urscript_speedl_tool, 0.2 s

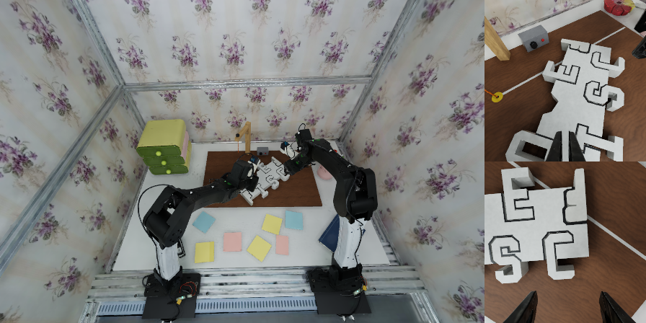R 224 763 590, -21 93 30, 82 0 58, 58. L 40 753 538, 46 59 66, 82 0 -57, 7. Camera 866, -1 77 64, 100 2 0

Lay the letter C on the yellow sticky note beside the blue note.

speedl(in_tool([0.028, -0.009, 0.010, 0.06, -0.21, -0.15]), a=5) # right
rq_move(101) # right
speedl(in_tool([0.002, 0.001, -0.001, 0.00, 0.00, 0.00]), a=5) # left
rq_move(238) # left
